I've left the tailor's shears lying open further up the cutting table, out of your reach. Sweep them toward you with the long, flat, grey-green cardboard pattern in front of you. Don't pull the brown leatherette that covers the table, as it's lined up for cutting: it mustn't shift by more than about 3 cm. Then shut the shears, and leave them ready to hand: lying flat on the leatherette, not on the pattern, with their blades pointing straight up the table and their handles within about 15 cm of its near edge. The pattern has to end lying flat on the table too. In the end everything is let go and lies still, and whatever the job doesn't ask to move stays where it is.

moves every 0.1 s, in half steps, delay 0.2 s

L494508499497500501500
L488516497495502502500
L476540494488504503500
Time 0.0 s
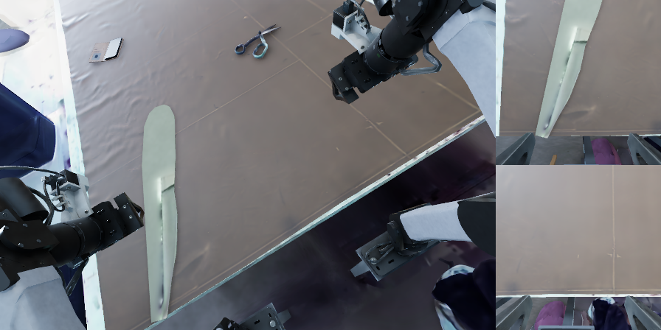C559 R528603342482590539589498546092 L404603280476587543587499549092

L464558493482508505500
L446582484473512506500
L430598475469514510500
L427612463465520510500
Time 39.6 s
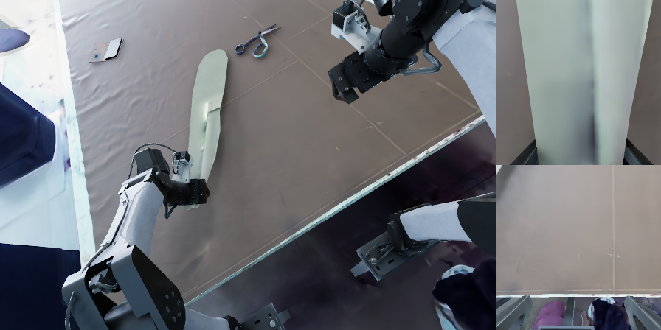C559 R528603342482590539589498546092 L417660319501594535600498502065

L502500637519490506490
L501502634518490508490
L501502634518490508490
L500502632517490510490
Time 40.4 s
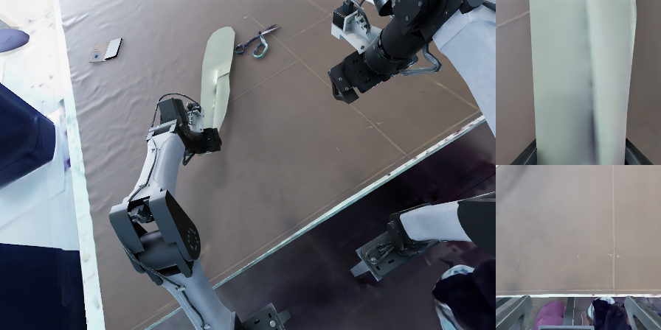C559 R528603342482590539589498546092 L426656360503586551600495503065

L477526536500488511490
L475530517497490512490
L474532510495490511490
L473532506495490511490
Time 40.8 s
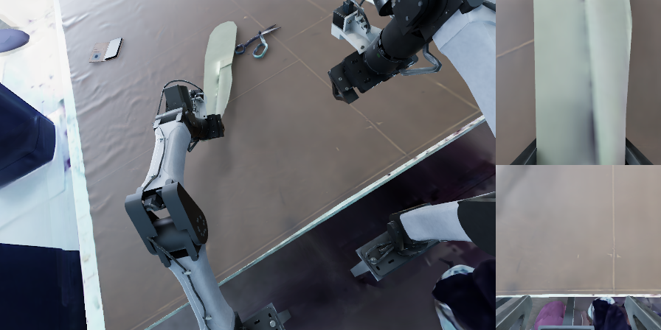C559 R528603342482590539589498546092 L428654370503584555600494503065

L473532506495490511490
L472534505495490511490
L472534505495490511490
L474532504495490511490
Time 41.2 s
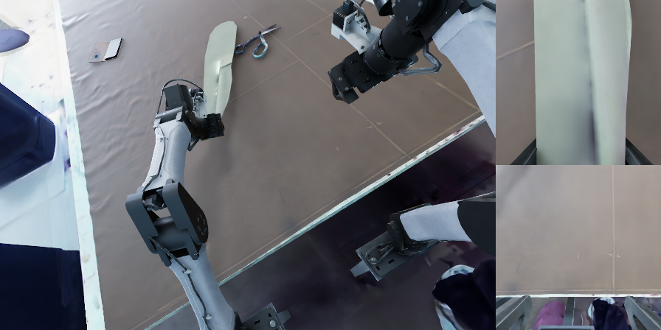C559 R528603342482590539589498546092 L428654370503583555600494503065

L476528500495490511490
L476520496496492509490
L476514494495492506490
L484510493496494505490
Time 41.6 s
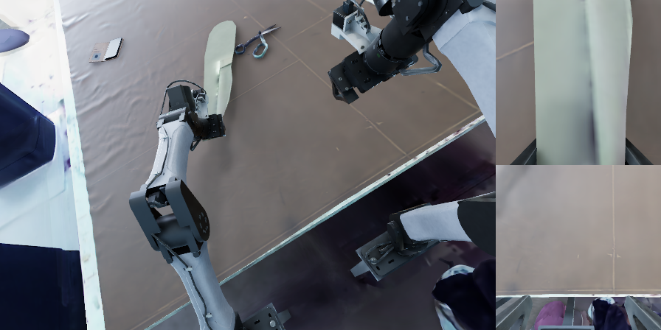C559 R528603342482590539589498546092 L428656372501584555600497504065

L484510493497494503490
L485506493497494503490
L488506492497494501490
L492504494
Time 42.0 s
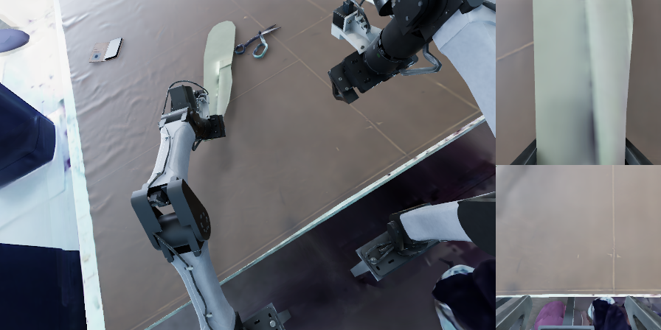C559 R528603342482590539589498546092 L428657372498584554600499504065

L494502493
L496502494
L498502495
L498502495
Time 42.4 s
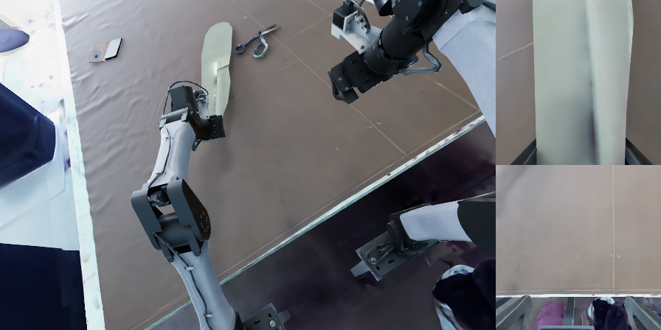C559 R528603342482590539589498546092 L427657372497584554600500506065

L498502495
L498502495
L498500495
L497498497
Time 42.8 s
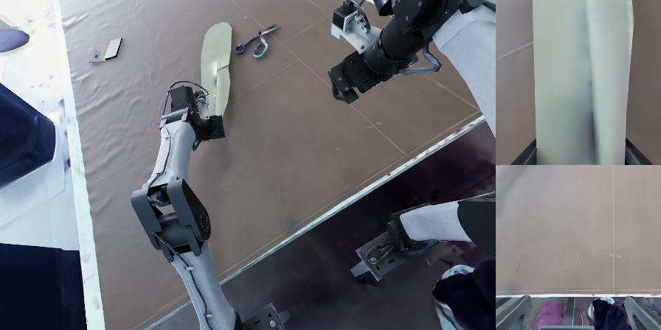C559 R528603342482590539589498546092 L427658372497584554600500506065

L499498497
L501496498
L504496500
L509496500
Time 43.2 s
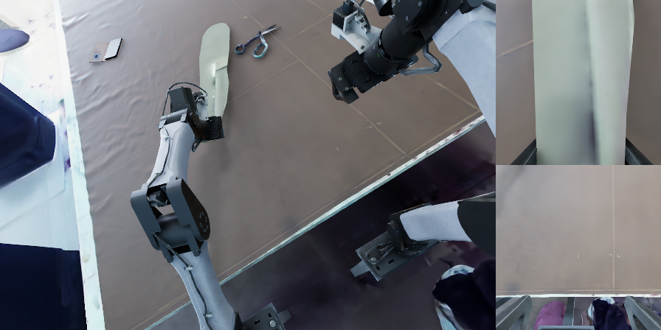C559 R528603342482590539589498546092 L426658371496584553600500507065

L509496500
L509496500
L506496501500506500490
L506496501500508500490
L506494501500514500490
L506494501500522500490
L506494501500530500490
L511492500500538500490
L520494505500546500490
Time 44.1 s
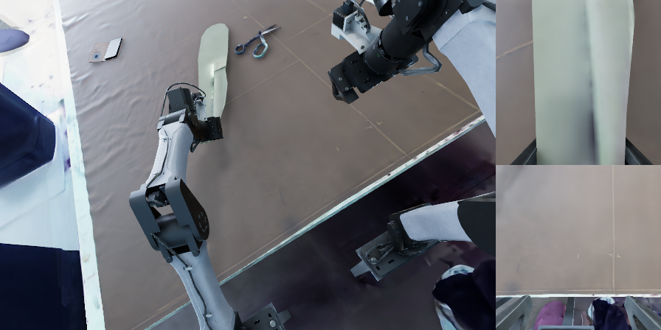C559 R528603342482590539589498546092 L424658371496585553600500507065

L530498507501552498490
L541504512502558496490
L552506512502564495490
L558508508502566495490
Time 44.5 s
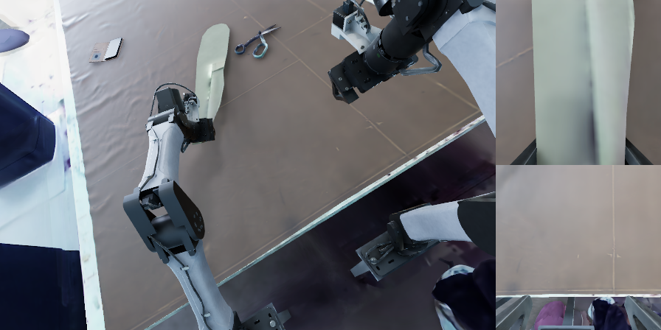C559 R528603342482590539589498546092 L419656369497585552600502502065

L563506506503568493490
L565504501503568493490
L562502499505568494490
L559502496508566493490
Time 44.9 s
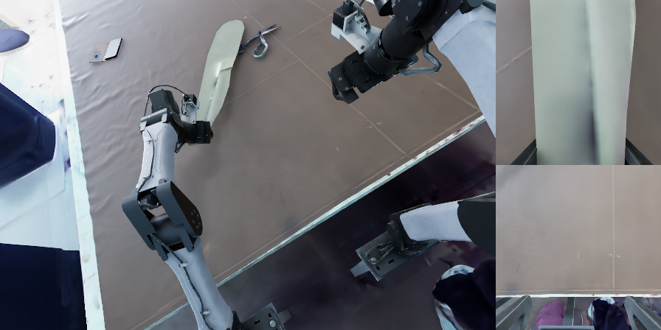C559 R528603342482590539589498546092 L418657369505586550599502488065

L558500493508564493490
L560502488509568491490
L569502483507572490490
L581502477507578490490
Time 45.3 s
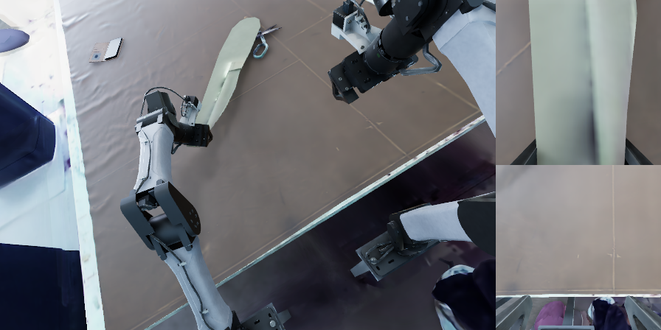C559 R528603342482590539589498546092 L416657367509587549597503477065

L589502468506582487490
L597502456504586486490
L602504443505590485490
L608500430503592484490
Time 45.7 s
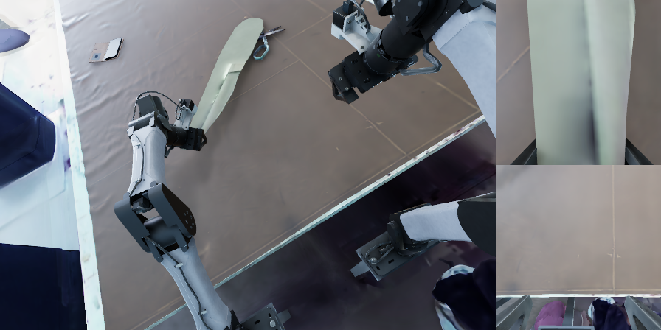C559 R528603342482590539589498546092 L412658366511587549595505470065

L609484424507592485490
L607466423512592488490
L607460419517590488490
L606458416517586488490
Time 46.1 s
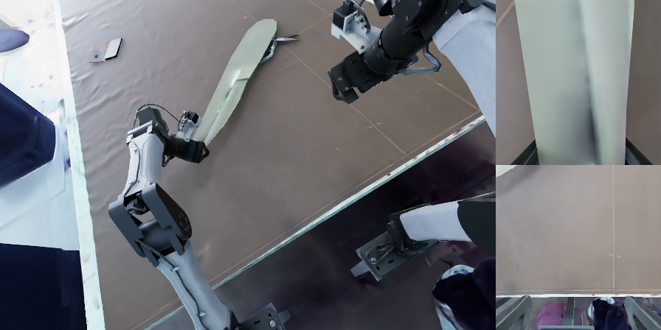C559 R528603342482590539589498546092 L413664357521589541590499457065

L606460416519586487490
L605462427522582486490
L607462434524580487490
L600462453526576486490
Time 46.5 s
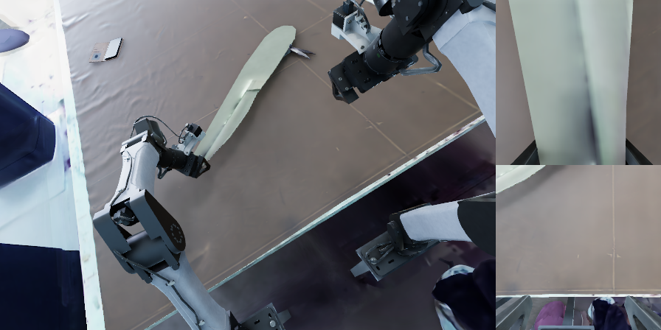C559 R528603342482590539589498546092 L416663344526590535584496446065

L595462470528572486490
L586462488528566486490
L583462496528562486490
L581460501526558486490
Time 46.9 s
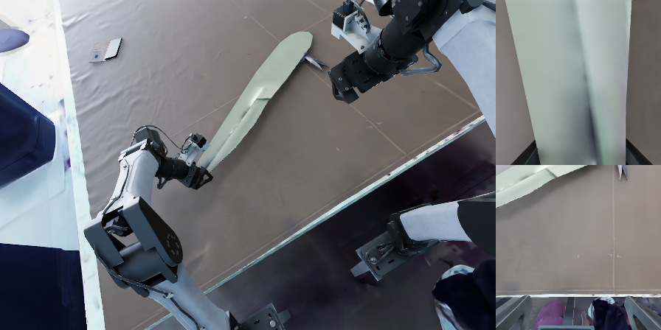C559 R528603342482590539589498546092 L419663336530590531579495439065

L581460501526558486490
L581460501526558486490
L581460501526558486490
L578462502526556486490
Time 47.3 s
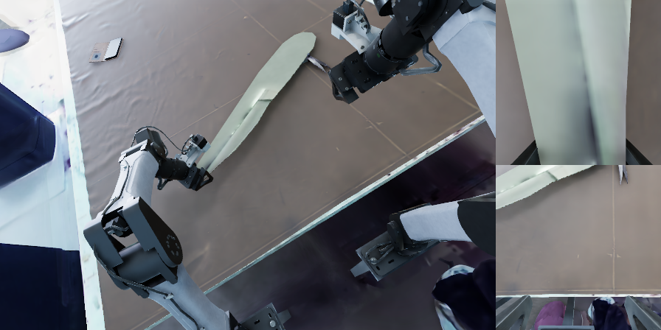C559 R528603342482590539589498546092 L420664336530590531578495438064

L576466501524554485490
L569474503523550484490
L556484503520544485490
L537490501517536488490
